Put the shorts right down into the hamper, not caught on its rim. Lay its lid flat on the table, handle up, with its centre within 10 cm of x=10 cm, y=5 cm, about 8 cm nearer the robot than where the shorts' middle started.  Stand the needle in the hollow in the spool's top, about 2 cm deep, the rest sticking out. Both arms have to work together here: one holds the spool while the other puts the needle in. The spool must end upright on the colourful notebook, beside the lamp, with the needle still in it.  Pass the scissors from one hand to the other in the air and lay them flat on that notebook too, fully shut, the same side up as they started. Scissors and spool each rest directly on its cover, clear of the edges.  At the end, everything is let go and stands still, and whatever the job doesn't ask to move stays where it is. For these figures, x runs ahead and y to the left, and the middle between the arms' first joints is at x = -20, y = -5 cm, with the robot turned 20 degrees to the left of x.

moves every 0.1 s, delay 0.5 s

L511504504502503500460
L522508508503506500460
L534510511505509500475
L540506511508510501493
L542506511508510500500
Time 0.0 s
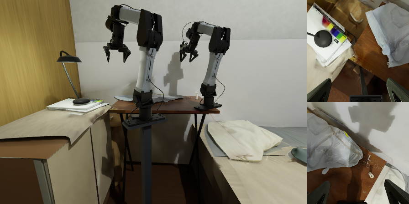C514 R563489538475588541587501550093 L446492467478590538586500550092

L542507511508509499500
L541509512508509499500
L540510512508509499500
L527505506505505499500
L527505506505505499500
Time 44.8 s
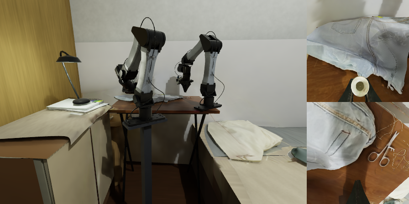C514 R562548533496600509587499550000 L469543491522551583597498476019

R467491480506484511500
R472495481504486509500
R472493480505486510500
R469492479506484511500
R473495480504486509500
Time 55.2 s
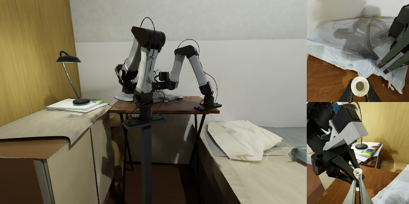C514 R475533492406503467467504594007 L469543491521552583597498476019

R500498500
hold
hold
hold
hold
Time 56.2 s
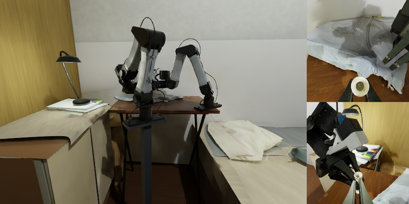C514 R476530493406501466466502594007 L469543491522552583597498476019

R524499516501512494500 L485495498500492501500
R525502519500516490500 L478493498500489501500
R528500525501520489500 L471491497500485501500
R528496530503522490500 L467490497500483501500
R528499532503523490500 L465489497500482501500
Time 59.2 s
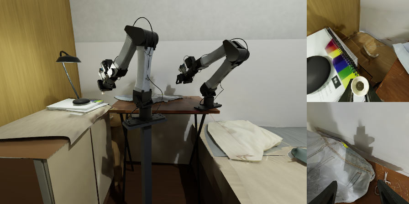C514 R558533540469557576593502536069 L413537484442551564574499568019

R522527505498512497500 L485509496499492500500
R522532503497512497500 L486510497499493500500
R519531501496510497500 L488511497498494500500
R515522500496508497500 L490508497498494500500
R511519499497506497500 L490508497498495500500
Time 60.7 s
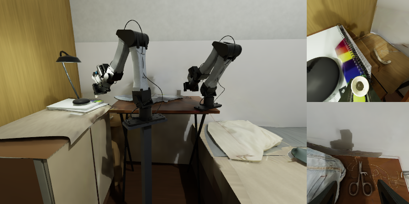C514 R574549545494556583600502506069 L403543485434551555564499577019

R505507498498502497500 L495505496498496500500
R504507499498502497500 L496505496499496500500
R503505499498502497500 L498504497
R502504499 L499502498
R502501500
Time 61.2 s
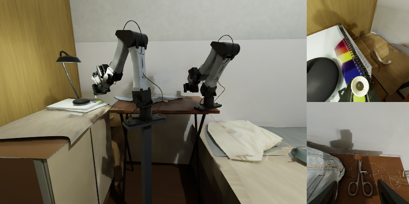C514 R574551544494556582600502506069 L402544485434551555563499577019

hold
hold
L502501500
L502502500
L502502500
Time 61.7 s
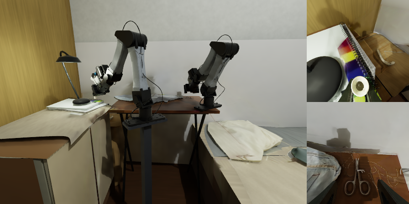C514 R576552544498558582600500503069 L401545484432551552560500580019

L502502500
L502502500
L502502500
L502502500
L502502500
L502502500
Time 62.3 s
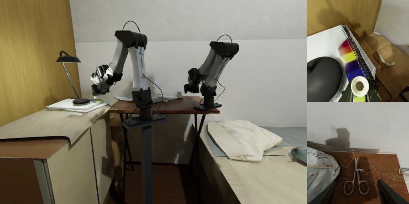C514 R576552544498558581600499502069 L401544484431551552560500580019

L502502500
L501502500
L501502499
L501502499
L501502500
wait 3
R499507501 L498502499
R499514501 L497504498
R499517499 L496504497
R502522493 L496505496
R503521491 L497504496
R503519492 L498504497
R503516492 L498503498
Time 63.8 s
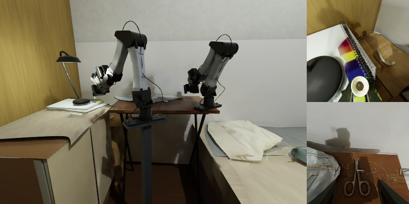C514 R575553546498557582600500503069 L401545484432551552560500580019

R503515492 L498503499
R503515492 L498503499
R503516492 L499504498
R504515492 L499503498
R504511492 L499502498
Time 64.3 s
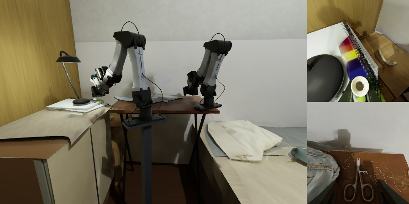C514 R575558546498557582600500503069 L400547483431551551560500580019

R504508492 L499501499
R504506493 L499501498
R504506493 L499501498
R504506493 L499501499
R503505494
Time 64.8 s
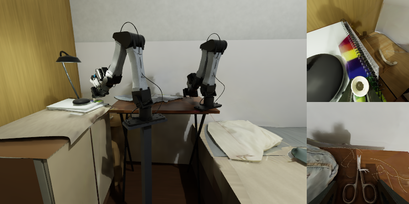C514 R575561546497557582600500503069 L400548483431551551560500580019

R502502497
R502502497
R502502498
R502502498
R502502498
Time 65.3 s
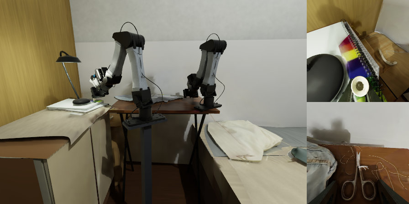C514 R575562545497558582600500503069 L400548483431551552560499580019

R502502498
R502502498
R501502499
R501502499
R501502499
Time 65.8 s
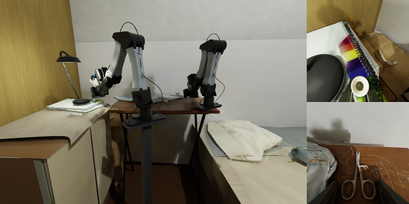C514 R575562544497558582600500503069 L400548483432551552560500580019

R501502499
R501502499
R501501499
R501501499
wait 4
R500501499500500500473 L500500500500500500514
R500500499500500500473 L500500499500500500514
R501501499499501500486 L500499500500500500509
R501501500500501500493 L500496500
R500500501500501500493 L500496501
R500501500500500500493 L500495501
L500496501
L500495501
L499495501
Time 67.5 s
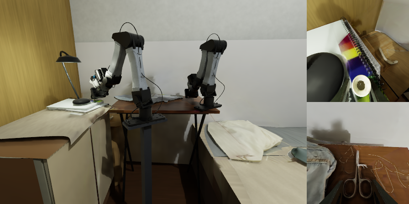C514 R575562544498558582600500503049 L400549483432552551560500580032

L500495501
L499495501
L499495501
L499495501
L499495501
L499495501
L500497501
L500498501
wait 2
R500488500 L507498495
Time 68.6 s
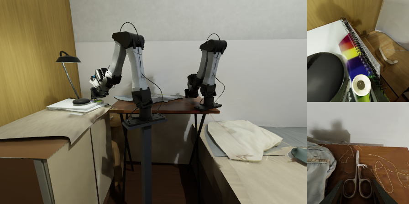C514 R575562544498558582600500503049 L400549483432552552560500580032

R499475500 L514498490
R490461500502494501490 L521498485
R478450506506489503490 L524502483
R471445513509486505504 L521504485
R459445515511480507500 L523497484498504498500
R452451510510475508490 L525489482498507498500
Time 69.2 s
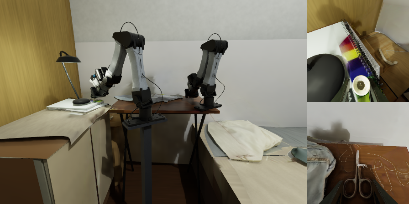C514 R577562542500562578600498502049 L401546482431550552560500580032

R449457505508473508490 L526478482499511499500
R449458504508473508504 L526472486500514500500
R455460505508476508500 L523479491500514500500
R453458503508475508490 L524485497500517500500
R449457500507472508490 L525489500500520499500
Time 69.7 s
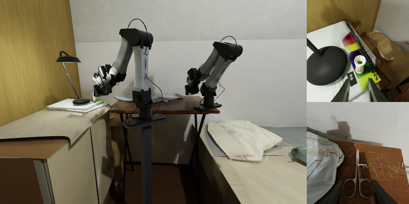C514 R572553539491565576599495516049 L409542475433552553562500579032

R444453499508469508504 L526493505501523500500
R443452497508468509500 L524493510502524501500
R443455495507468508490 L525497512502525501500
R444456493506468508490 L525499512502525500500
R444457491506467508504 L524497512503526501500
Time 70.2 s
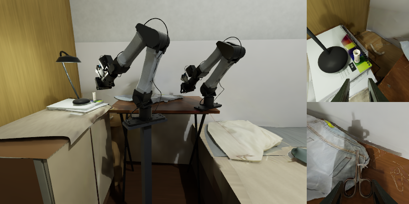C514 R559549536470566569591497542049 L418532469442553562573499568032

R444457490506467509500 L523495512503526502500
R445458487506467509490 L522494512503526502500
R445459485505467509490 L522495512503525502500
R446461483505467510504 L522497511503525501500
R447462481505467510500 L522498510503525501500
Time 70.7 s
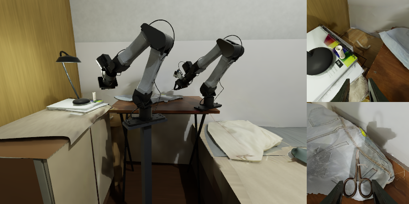C514 R543542533448566554572499570049 L427532470462553576589497546032

R448464478505467510490 L521497510504525502500
R448465477505467510490 L521497510505525502500
R449467476505467511504 L521496510505525502500
R450468475504468511500 L520496510505525503500
R451470473503468511490 L519496510505525504500
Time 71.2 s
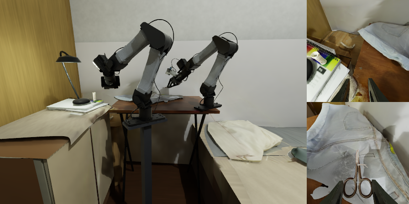C514 R527537527432566531543502590049 L436532473486552584598496518032

R452471472503468511490 L520496511506525504500
R452471471503468512504 L520497511506525504500
R452472471503468512500 L521497511507525503500
R452472470502468512500 L521498511507525503500
R453472471502468513490 L520498511507524504500
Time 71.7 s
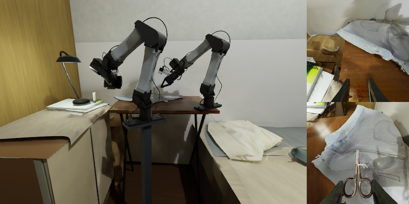C514 R512536518425566504508504600049 L445532474512552585599494490032

R453472470502468513490 L520498512508524504500
R456472472501470514504 L518499511507523503500
R464472479501476514500 L512500509507517503500
R468473482501480514490 L509501509507514503500
R470473484500482513490 L509500508505512501500
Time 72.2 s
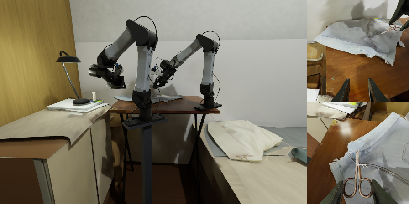C514 R498537507429566475473507596049 L454531476536551578592493462032

R470474483500482513504 L509501508504512499500
R473475485499484513500 L508502507504510499500
R477475488499487512490 L506502506503508499500
R479475490499489512490 L505502506503506498500
R479475490499490512504 L504502506502505498500
